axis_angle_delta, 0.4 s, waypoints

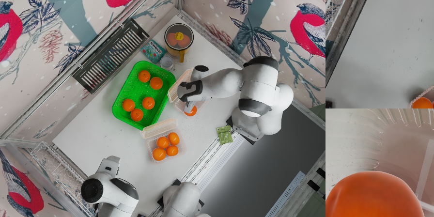R 271 -145 59, -28 44 -85, 15 -86 -50, 77. L 299 396 452, 0 0 -100, 42 -91 1, 0. Camera 211 190 1523, 12 -14 -98, -74 -67 1

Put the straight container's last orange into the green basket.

right position: 0.4 1.0 -0.9; rotation: -0.82 0.19 -0.54 0.5; gripper: 7.8
left position: 0.0 0.0 0.0; rotation: 0.23 -0.03 -0.97 0.1
